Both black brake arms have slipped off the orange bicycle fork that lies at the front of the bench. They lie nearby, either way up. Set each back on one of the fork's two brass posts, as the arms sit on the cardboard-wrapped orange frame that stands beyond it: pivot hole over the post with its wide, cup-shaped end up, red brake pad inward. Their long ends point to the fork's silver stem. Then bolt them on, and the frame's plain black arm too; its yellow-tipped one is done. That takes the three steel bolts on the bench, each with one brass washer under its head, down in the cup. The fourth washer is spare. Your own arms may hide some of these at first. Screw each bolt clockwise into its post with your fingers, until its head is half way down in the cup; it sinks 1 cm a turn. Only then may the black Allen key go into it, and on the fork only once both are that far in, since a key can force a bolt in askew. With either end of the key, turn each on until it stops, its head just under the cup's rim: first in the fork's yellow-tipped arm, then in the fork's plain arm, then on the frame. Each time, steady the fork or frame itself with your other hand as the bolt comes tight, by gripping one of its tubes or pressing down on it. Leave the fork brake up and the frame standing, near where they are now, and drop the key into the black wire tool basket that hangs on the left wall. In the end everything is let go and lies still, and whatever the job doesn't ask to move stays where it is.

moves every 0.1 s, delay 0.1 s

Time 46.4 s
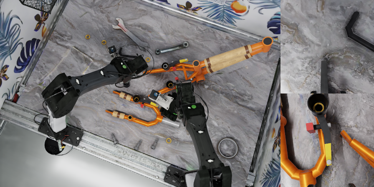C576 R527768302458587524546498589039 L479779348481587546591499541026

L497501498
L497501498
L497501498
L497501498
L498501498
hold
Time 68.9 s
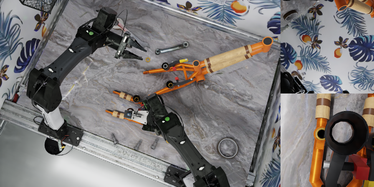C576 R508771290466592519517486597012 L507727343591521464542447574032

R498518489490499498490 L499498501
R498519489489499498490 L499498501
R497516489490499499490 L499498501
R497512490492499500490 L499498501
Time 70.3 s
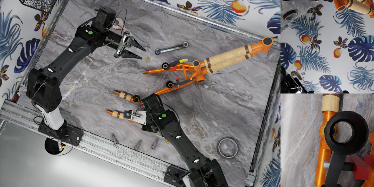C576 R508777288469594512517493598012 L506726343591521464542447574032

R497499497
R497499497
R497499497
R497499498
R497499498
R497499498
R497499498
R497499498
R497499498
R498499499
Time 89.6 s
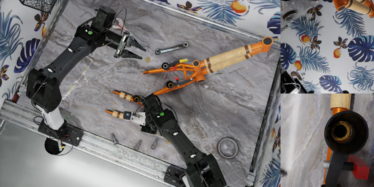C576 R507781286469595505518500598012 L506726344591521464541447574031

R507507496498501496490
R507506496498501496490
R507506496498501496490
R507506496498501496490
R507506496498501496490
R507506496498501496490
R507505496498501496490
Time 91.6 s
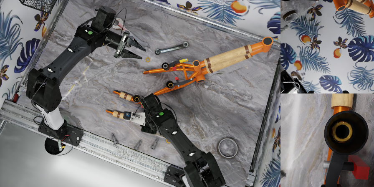C576 R508783286470595505518501598012 L506726344591521464541447574031

R504502497499501498513
R501500498
R499499499
R498499498
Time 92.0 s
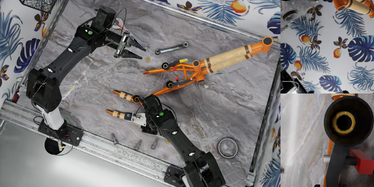C576 R510784285473596504519501598025 L506726344591521464541447574031

R498493498
R499488498
R500477499
R499465501
R506460498501499500515
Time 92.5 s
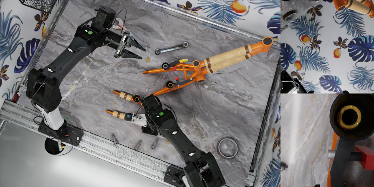C576 R511783284475597502519503598026 L506726344591521464541447574031

R515461492502499498515
R527472481500498494508
R534482475499497491500
R535489473499497490500
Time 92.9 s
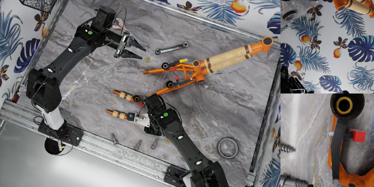C576 R515774282479598503519501598040 L506726344591521464541447574031

R538494470498496489500
R540496469497496489500
R538495472498496489500
R526495480499497493500
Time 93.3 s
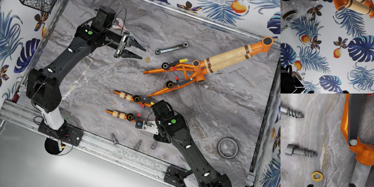C576 R527773274491600501518500598040 L506726344591521464541447574031

R520500483499497494500
R518504486499497495500
R517506485499498496500
R512502489500498498500
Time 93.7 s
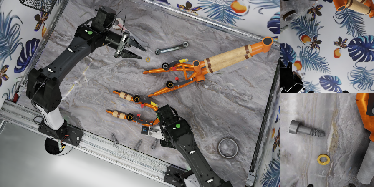C576 R533774270498600500516500599040 L506726344591521464541447574031

R506503494
R502505497
R500507499
R498506501
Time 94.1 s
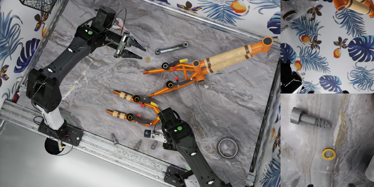C576 R537778267502600498515501599040 L506726344591521464541447574031

R497505502
R497506502
R498506502
R497503502
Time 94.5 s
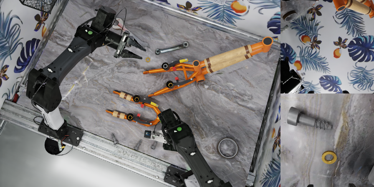C576 R537780267502600499515501599040 L506726344591521464541447574031

R497501502
R497500502
R498500501
R498499500
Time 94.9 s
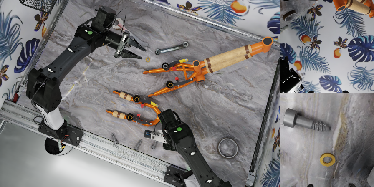C576 R537781267501600500515500599040 L506726344591521464541447574031

R498499499
R498499499
R498499499
R498499499
R498499499
R498499500
R498499500
R498499500
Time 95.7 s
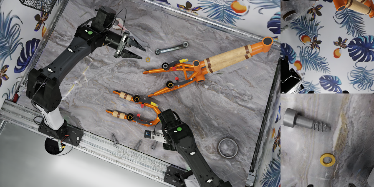C576 R537781267501600500515500599040 L506726344591521464541447574031

R498503500
R498508499
R498516499
R497519500
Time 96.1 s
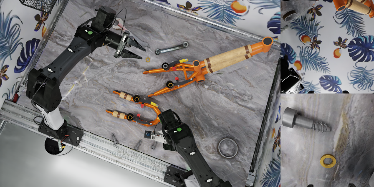C576 R537782267501600500514500599040 L506726344591521464541447574031

R496519501
R495516503500500501500
R495513504
R495511504
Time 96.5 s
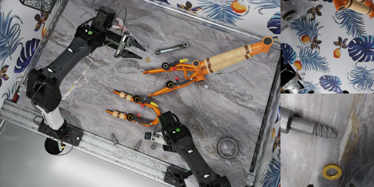C576 R538788266502600499514501599040 L506726344591521464541447574031

R497510502
R497509502
R497510501
R497509501
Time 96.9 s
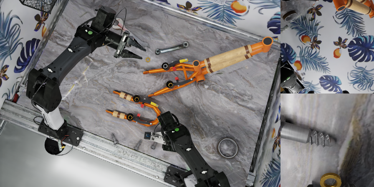C576 R538791266502600499514501599040 L506726344591521464541447574031

R497506501
R497502502
R497501502
R497501502
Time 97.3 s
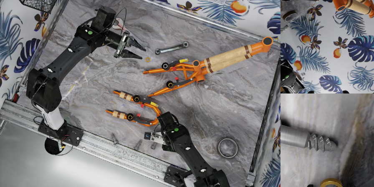C576 R538793266502600499514501599040 L506726344591521464541447574031

R497501502
R497501502
R497501501
R497501501
R498501500
R498501500
R498501501
R498501500
R498501500
R498501500
R498501500
R498501500
R498501501
R498501500500500501495
R498501500500500501495
R498501500500500501492
R498501499499500501492
R499501498499500501492
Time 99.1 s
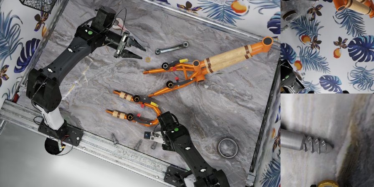C576 R537793267501600501514499599032 L506726344591521464541447574031

R499501497499500501492
R500501497498500500492
R500501496498500500492
R500501496498500500495
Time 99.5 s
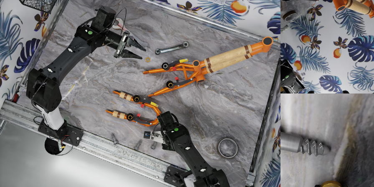C576 R537793268501600501514499599025 L506726344591521464541447574031

R500501496498500500495
R500501496498500500506
R500501496
R500501496
R500501496
R500501496
R500501496
R500501496
R500501496
R500501496
R500501496
R500501496
R500501496
R500501496
R500495496 L488496508497496499508
R500488496 L477491517494493498508
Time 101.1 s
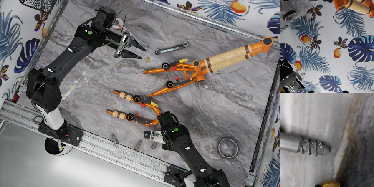C576 R537793268501600501514499599024 L506726344591521465541447574033

R500488496 L477490516494493498505
R498475500499501500500 L486490508496496498500
R496463506502502501500 L496492497497500498500
R488458517504507502500 L500495493498502498500
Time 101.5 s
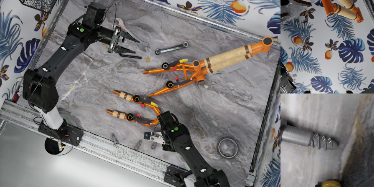C576 R537792266501600497515502599024 L500725350594520472534450579039

R483460523504512502500 L501497493498502498500
R485472517502511501500 L501496493
R484478519501514501500 L501497493
R482480521501516501500 L501495493
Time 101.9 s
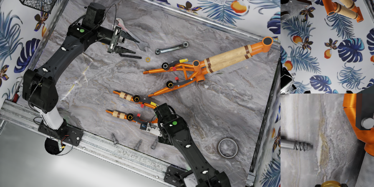C576 R532781274498600502524498597024 L500725350594519472534451580039

R479479526503517501500 L500496493
R476477530504518502500 L500496493
R476477530504519502500 L500496493
R478477529504519502500 L501496493
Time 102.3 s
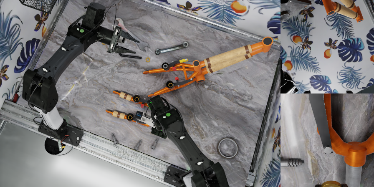C576 R525776282497600503538498592024 L500725350594518472534451580039

R477477530504519503500 L501496493
R477477530504520503500 L501496493
R478478529504519503500 L501496493
R477477529504519503500 L500496493
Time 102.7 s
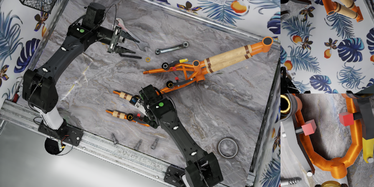C576 R517771292495600507555497584024 L500725350594518471534451580039

R477476530503519504500 L500497495
R478477529503518503500 L500498495
R477477530503519504500 L500498495
R478479527502518503500 L500498495
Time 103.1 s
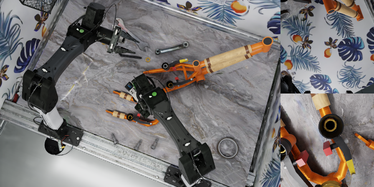C576 R510766302493599510569498573024 L500724349594518471534450580039

R479480525502517503500 L500498496
R487484515502512502500 L500498496
R490491511501511501500 L501498495
R491496510499509500500 L501498495
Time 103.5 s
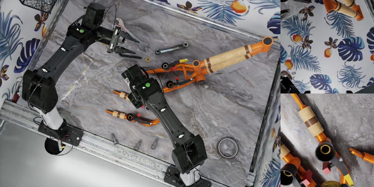C576 R504763309491599512579500562024 L500724349594518471534450580039

R490497512500508500500 L501499496
R492500509500505499500 L500498496
R496500504500503499500 L500498496
R496499503501501499500 L500498496
